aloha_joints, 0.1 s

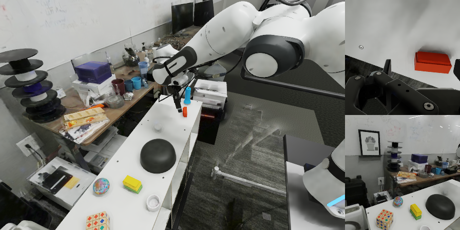R joints 3 58 -27 -76 16 117 127, 642 -221 68, -25 -7 -97, 48 -88 -6, 88. Camera 356 477 633, 33 -70 -63, -90 -43 0
[0.050, 1.013, -0.474, -1.320, 0.282, 2.035, 2.211, 1.00]

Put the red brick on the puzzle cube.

[0.043, 1.064, -0.509, -1.248, 0.259, 1.980, 2.275, 1.00]
